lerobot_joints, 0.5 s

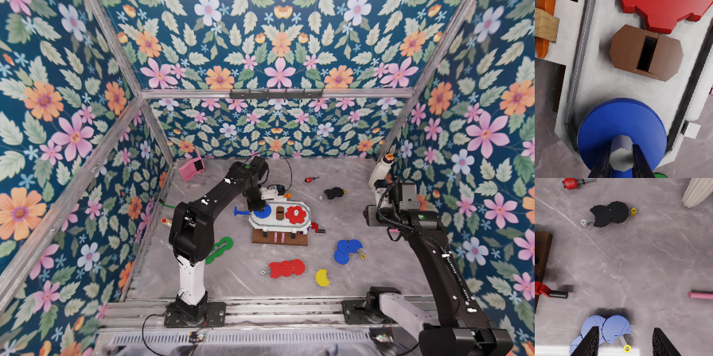R joints -2 58 60 -56 -2 -2, 269 -312 211, 57 0 -82, 0 -100 0, 41. L joints -28 112 100 -68 11 50, 348 82 130, 5 -24 -97, -98 -18 -1, 18. Camera -119 62 883, 64 -1 -77, -1 -100 0
{"right_j1.pos": -2.5, "right_j2.pos": 57.8, "right_j3.pos": 60.3, "right_j4.pos": -55.7, "right_j5.pos": -1.9, "right_j6.pos": -1.6, "right_grip.pos": 44, "left_j1.pos": -28.1, "left_j2.pos": 111.6, "left_j3.pos": 99.6, "left_j4.pos": -67.6, "left_j5.pos": 11.0, "left_j6.pos": 50.0, "left_grip.pos": 19}

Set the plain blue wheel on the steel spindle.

{"right_j1.pos": -2.5, "right_j2.pos": 57.8, "right_j3.pos": 60.3, "right_j4.pos": -55.7, "right_j5.pos": -1.9, "right_j6.pos": -1.6, "right_grip.pos": 44, "left_j1.pos": -28.1, "left_j2.pos": 111.2, "left_j3.pos": 96.7, "left_j4.pos": -64.6, "left_j5.pos": 10.9, "left_j6.pos": 49.7, "left_grip.pos": 5}
